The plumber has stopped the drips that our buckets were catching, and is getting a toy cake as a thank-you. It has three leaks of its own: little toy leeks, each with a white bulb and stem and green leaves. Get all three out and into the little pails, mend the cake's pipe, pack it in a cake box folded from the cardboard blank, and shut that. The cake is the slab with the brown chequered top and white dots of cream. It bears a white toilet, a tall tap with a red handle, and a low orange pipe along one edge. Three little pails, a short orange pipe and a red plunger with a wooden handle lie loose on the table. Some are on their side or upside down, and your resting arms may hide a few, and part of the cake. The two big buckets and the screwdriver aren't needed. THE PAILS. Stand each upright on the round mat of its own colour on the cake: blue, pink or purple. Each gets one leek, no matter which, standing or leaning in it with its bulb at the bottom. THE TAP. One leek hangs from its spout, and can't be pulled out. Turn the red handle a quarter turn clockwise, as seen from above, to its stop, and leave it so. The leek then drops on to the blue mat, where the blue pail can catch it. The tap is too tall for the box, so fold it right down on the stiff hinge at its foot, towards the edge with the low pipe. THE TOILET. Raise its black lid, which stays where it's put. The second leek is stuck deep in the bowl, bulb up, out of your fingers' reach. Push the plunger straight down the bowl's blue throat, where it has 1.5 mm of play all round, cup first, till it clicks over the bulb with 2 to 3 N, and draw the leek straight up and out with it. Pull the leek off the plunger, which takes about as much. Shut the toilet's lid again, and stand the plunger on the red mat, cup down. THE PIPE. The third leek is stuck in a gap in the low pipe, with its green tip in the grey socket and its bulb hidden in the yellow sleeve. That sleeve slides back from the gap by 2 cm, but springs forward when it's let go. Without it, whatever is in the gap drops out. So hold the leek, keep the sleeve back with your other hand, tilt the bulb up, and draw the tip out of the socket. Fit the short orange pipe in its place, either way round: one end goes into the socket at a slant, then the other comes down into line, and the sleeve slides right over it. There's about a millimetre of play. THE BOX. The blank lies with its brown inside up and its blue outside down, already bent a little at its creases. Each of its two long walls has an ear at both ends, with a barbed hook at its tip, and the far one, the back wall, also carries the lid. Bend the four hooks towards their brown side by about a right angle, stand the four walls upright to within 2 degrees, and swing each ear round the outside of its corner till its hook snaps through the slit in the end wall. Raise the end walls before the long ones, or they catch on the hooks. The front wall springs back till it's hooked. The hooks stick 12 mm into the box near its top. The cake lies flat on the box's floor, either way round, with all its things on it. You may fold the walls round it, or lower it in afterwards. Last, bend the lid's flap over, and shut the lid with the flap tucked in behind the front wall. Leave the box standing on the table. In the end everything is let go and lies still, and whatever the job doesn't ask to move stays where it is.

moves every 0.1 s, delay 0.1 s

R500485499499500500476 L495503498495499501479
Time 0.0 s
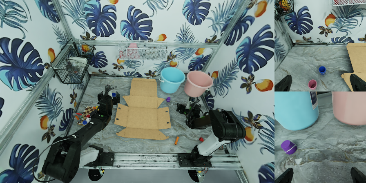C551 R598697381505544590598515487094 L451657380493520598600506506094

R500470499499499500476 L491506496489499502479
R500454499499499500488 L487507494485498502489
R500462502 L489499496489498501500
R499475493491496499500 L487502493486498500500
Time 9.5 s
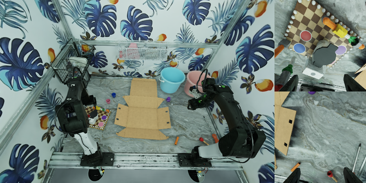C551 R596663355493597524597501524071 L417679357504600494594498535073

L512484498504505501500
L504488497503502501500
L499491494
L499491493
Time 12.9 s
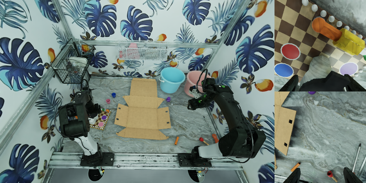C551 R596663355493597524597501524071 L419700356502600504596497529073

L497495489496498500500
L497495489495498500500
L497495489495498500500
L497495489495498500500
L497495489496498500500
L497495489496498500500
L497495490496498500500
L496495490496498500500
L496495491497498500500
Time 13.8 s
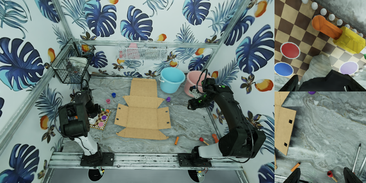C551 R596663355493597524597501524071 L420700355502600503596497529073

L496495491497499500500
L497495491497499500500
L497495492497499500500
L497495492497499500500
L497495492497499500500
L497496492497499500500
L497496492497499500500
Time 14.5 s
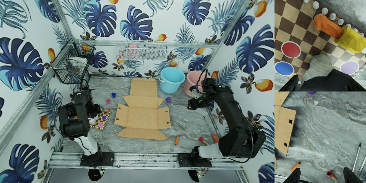C551 R596663355493597524597501524071 L419700355502600503595497530073

L498496493
L499496493
L499497493
L499497493
L499497493
L499497493
L499497493
L499497493
L499497493
L499497494
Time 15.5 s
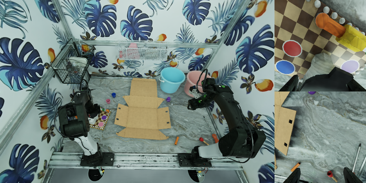C551 R596663355493597524597501524071 L419699355502600502595497530073

L499498494
L500498495
L500498495
L500499495
L500499495
L500499495
L500499495
L500499495
L500499495
L501500497
L503502498497500500500
L503502499497500499460
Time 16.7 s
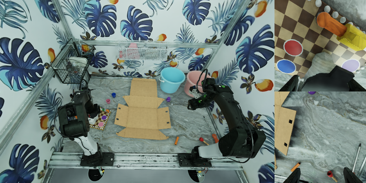C551 R596663355493597524597501524071 L419699354502600501595498530073

L503502499498500499460
L502503501499500500460
L502503502499500500460
L502503502499500500460
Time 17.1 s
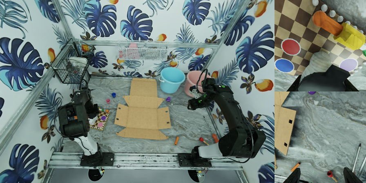C551 R596663355493597524597501524071 L419698353502600500595498530057

L502494502
L502485502
L504475501499503500490
L506466505501505500490
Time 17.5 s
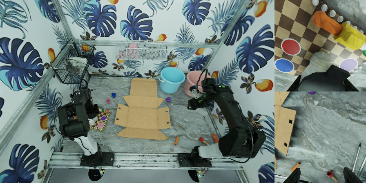C551 R596663355493597524597501524071 L419697352503600497595498530057

L508459509504509500490
L510454510506512501490
L513450509507516501490
L515449506507517500490
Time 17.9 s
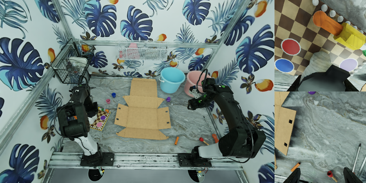C551 R596663355493597524597501524071 L421687351504600493597498523057

L519452505507521500490
L522457504506523500490
L526468505506526500490
L528477507506528499490
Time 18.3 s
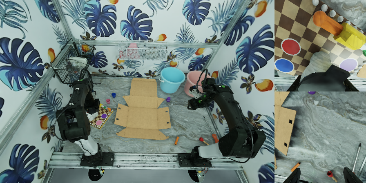C551 R596663355493597524597501524071 L427676351503600493600497503057

L527485509506528499490
L527487511507529499490
L528487514508529499490
L528487515509529498490
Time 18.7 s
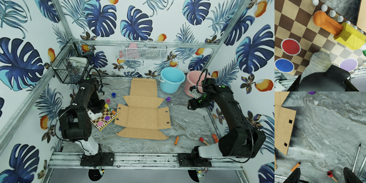C551 R596663355493597524597501524071 L435676350502599490597495475057

L529487516509528498490
L529489516509528498490
L521489515508521498490
L520490515508519498490
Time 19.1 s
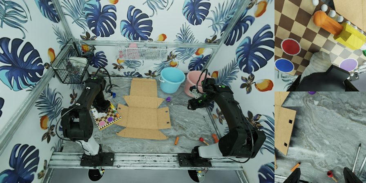C551 R596663355493597524597501524071 L442675351501600490588494453057

L519491516508518497490
L520491516508518497490
L518492515507514497490
L517493516507512497490
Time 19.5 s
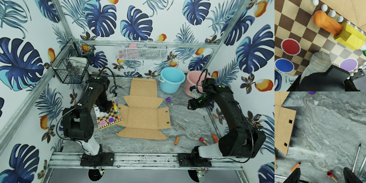C551 R596663355493597524597501524071 L446674351500600491579494438057

L516493516507511497490
L517494515506511497490
L519494515506512497490
L519495515506512497490
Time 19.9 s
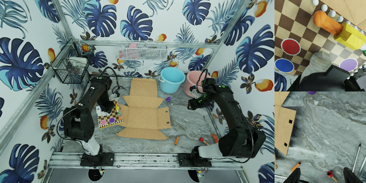C551 R596663355493597524597501524071 L448674352500600491573494432057

L517495515506511497490
L514494515506508497490
L511494515506505497490
L510494515507503497490
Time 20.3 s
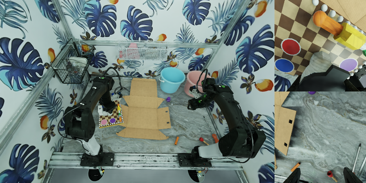C551 R596663355493597524597501524071 L450674352500600491568494427057

L509494514506503497490
L509494514506503497490
L509494514506502497490
L509494514506502497490
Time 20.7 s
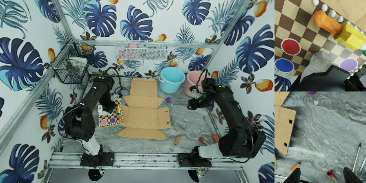C551 R596663355493597524597501524071 L450674352500600491567494426057

L510494514507502497490
L518494515506510497490
L526495516506518496490
L534495517506525496490
L537495516506528495490
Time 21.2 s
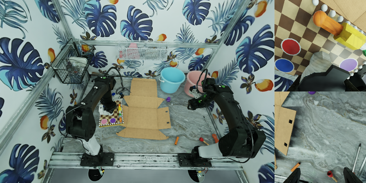C551 R596663355493597524597501524071 L454674353498600491558494419057

L537495516506528495490
L536495516506528495490
L536496516506528495490
L536497516506529495490
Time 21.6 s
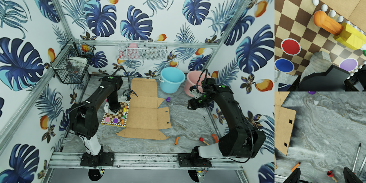C551 R596663355493597524597501524071 L462674354497600491534492406057

L536498515506529494490
L537498516506529494490
L538498516506529494490
L540498517506529494490
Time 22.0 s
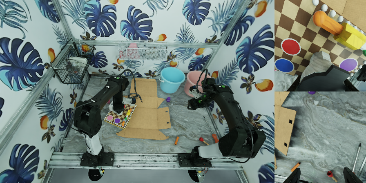C551 R596663355493597524597501524071 L470675355496599490508491401057

L540499516506530493490
L540499516506530493490
L540499515505530493490
L541499515505529493490
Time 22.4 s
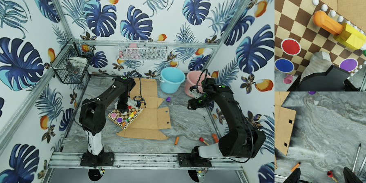C551 R596663355493597524597501524071 L478677357495599491480490403057

L542499515505529493490
L541499513505530493490
L541499512505530493490
L541499512504530492490
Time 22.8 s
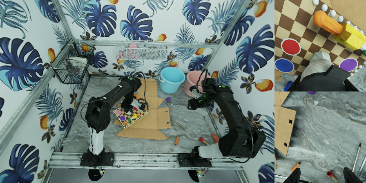C551 R596663355493597524597501524071 L485678358494599491457490410057

L542499512504530492490
L542499511504530492490
L534497508504522493490
L532497507503521493490
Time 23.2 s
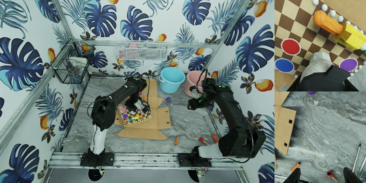C551 R596663355493597524597501524071 L494680360493600493432490427057

L531496507503519493490
L531497508503519493490
L527497505503514494490
L525496503502513494490
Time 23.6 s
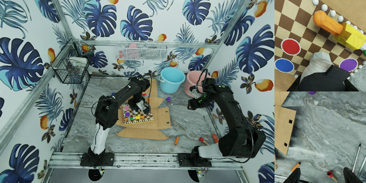C551 R596663355493597524597501524071 L499681362493600494422491438057

L524495504502512494490
L524495505503512494490
L525496504502512494490
L525496503502513494490
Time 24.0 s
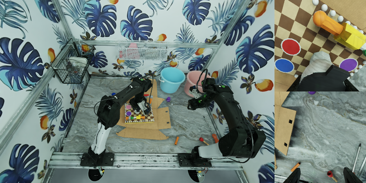C551 R596663355493597524597501524071 L501681362493600495417491445057

L524496503502511494490
L521496502502508494490
L518495501502506494490
L516494502502504494490
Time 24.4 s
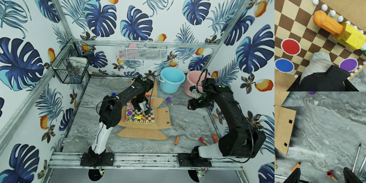C551 R596663355493597524597501524071 L503682363493600495413491451057

L516494502502504494490
L516494502502503494490
L516494502502503494490
L516494502502502494490
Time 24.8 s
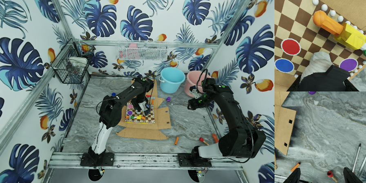C551 R596663355493597524597501524071 L503682363493600495413491452057

L516494502502502494490
L516494502502502494490
L516494502502502494490
L516494502502502494490
L515495501502502494490
L512498500501502495490
L509499501500501496490
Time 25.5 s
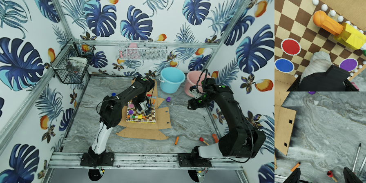C551 R596663355493597524597501524071 L506681363495600497412494454057

L507499502500501496490
L506499502500500497490
L505500501500500497490
L505500501500500497490
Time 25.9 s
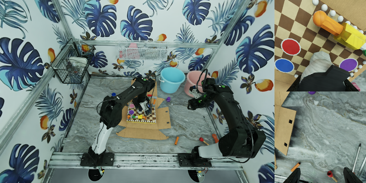C551 R596663355493597524597501524071 L506680363495600497411494454057

L505500501500500497490
L505500501500500497490
L510509501500501497490
L515517502500501496490
L515517502500501496490
L514522501500501497490
L511522500
L510522500
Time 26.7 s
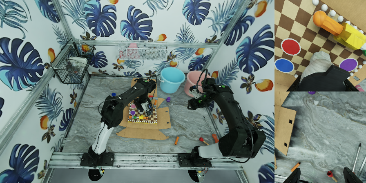C551 R596663355493597524597501524071 L509685363496600497411495455057

L509517500
L507515501500500497490
L506513501500500497490
L505514500
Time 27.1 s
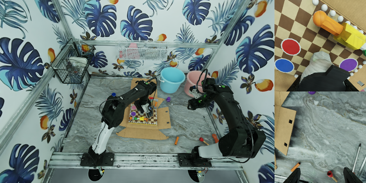C551 R596663355493597524597501524071 L510689363496600497410495456057

L505514500
L505514500
L505512500500499497490
L505510500500499497490
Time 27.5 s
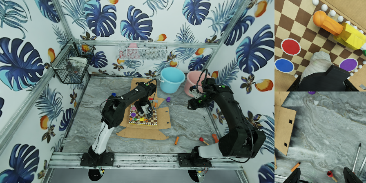C551 R596663355493597524597501524071 L510691363496600497410495456057

L504507500
L504505500
L504504499
L504504499
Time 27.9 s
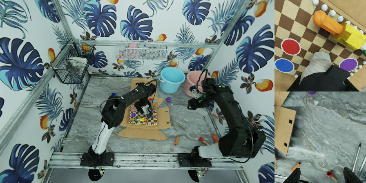C551 R596663355493597524597501524071 L510692364497600498410496456057

L504504499
L503504499
L503504499
L503510498
L503514498
L503514498
L504512498
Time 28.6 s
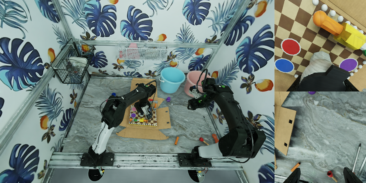C551 R596663355493597524597501524071 L510695363496600497410495456057

L505511499500499497490
L505512499499499497490
L504510499499499497490
L504511499
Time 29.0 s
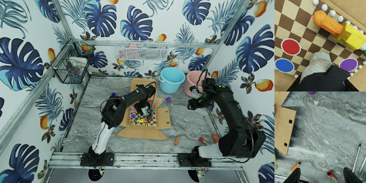C551 R596663355493597524597501524071 L510697363496600497410496456057

L503514498
L503513498
L502512498
L501511497
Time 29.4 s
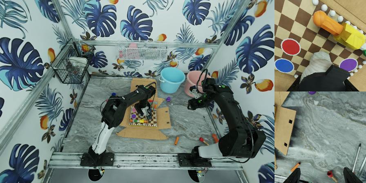C551 R596663355493597524597501524071 L510698363498600498410497456057

L501511497
L501511497
L501510497
L501510497
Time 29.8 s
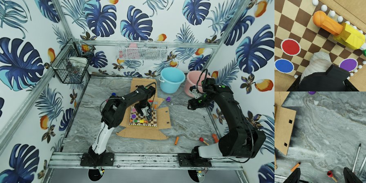C551 R596663355493597524597501524071 L510698363498600498410497456057

L501510497
L501510497
L500507497
L500504497
L500505498498499500515
L501505498498499500515
L501505497498499500513
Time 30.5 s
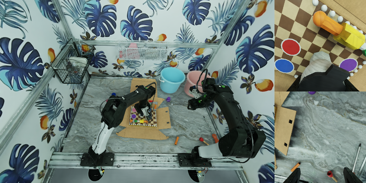C551 R596663355493597524597501524071 L511698363499600498410498456070

L500505498
L499505499
L499505499
L502504492
L505503485
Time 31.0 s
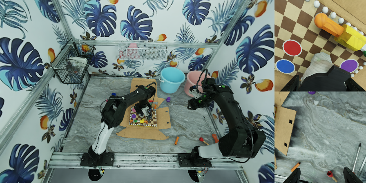C551 R596663355493597524597501524071 L511698363499600497410498456070

L507496480
L507489477
L504468484
L498449490
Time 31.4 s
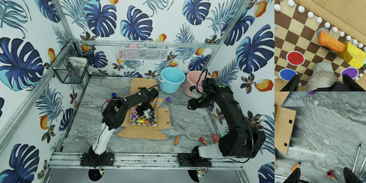C551 R596663355493597524597501524071 L515698357498600496410496457070

L488441503500492498500
L479444511500487497500
L468466518499481496500
L460486523497477496500
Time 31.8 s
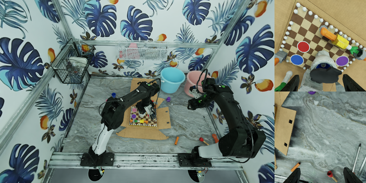C551 R596663355493597524597501524071 L514684360501600498413500451070

L468497514496482498500
L471503514496482497500
L474504518498481495500
L481502514499484496500
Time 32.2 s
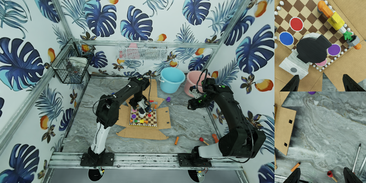C551 R596663355493597524597501524071 L501685366505600494426499433070

L476500520500481495500
L475500524501480494500
L480499517500484495500
L476500521500482494500
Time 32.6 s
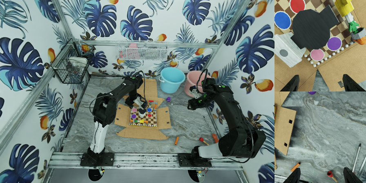C551 R596663355493597524597501524071 L492687373509599494440500420070

L476501522500480494500
L481501517500484495500
L476503520500481495500
L475505522499480494500
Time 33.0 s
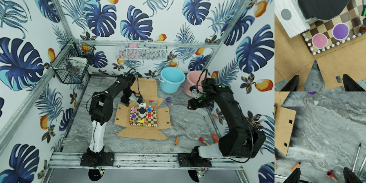C551 R596663355493597524597501524071 L486688378514599496453503412070

L481505517499484495500
L477507521499481495500
L476511522498480495500
L482511518498484496500
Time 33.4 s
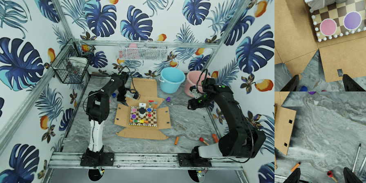C551 R596663355493597524597501524071 L477688385520598500472505404070

L476514521497482496500
L474515525497480495500
L481512521497483495500
L477511525498481495500
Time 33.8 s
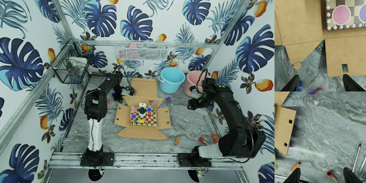C551 R596663355493597524597501524071 L470691390523597501488504401070

L476511527498480495500
L482509522499484495500
L477511525498481495500
L474512526498479494500
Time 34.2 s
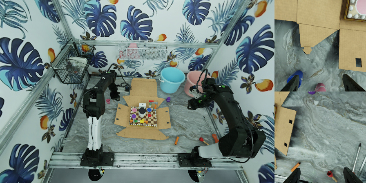C551 R596663355493597524597501524071 L461693396527596504508502400070

L481510523498483495500
L478512522498482495500
L480511521498483496500
L481510521499484495500
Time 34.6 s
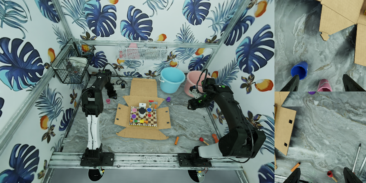C551 R596663355493597524597501524071 L454695402529595508524501403070

L485509516499488496500
L486508514499489497500
L489508513499490497500
L490507514499490497500
